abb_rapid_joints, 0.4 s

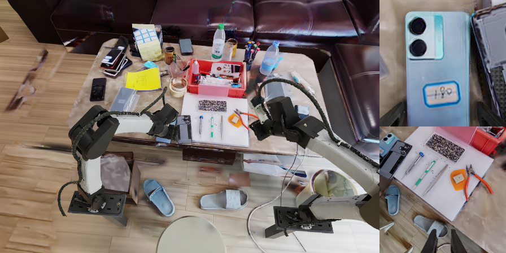R joints 37 75 63 -38 2 2, 289 -187 207, 53 36 -77, 57 -82 0, 17. L joints -38 111 63 -20 -12 -28, 344 174 16, 42 -6 -91, -14 -99 0, 84. Camera -198 31 944, 53 3 -85, 7 -100 1
T_ROB_R: MoveAbsJ [37.2,75.1,63.0,-38.2,1.8,2.1], vmax, fine, tool0;
T_ROB_R: g_MoveTo 17.3;
T_ROB_L: MoveAbsJ [-38.2,110.9,62.9,-20.5,-12.4,-28.1], vmax, fine, tool0;
T_ROB_L: g_MoveTo 83.9;

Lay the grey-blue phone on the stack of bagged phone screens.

T_ROB_R: g_MoveTo 16.5;
T_ROB_L: MoveAbsJ [-38.0,110.9,62.9,-20.5,-12.4,-28.1], vmax, fine, tool0;
T_ROB_L: g_MoveTo 60.1;
